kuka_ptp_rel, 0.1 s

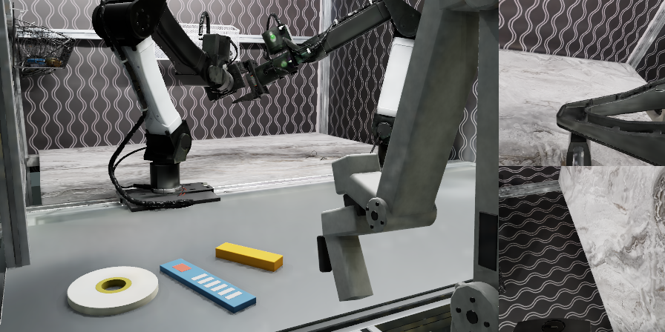R joints 51 80 51 4 2 96, 284 29 212, 60 68 -42, -35 -25 -90, 65. L joints -54 62 27 27 -21 -26, 262 50 222, 84 -53 -16, -43 -81 40, 4. Camera -944 541 271, 89 -41 -21, -42 -91 0

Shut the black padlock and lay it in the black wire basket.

R: PTP_REL {A1 0.01, A2 -2.73, A3 -1.05, A4 -1.62, A5 0.01, A6 -0.01}
R: GRIP(66.3)
L: PTP_REL {A1 0.17, A2 -0.05, A3 0.00, A4 -0.04, A5 0.12, A6 0.03}
L: GRIP(0.0)
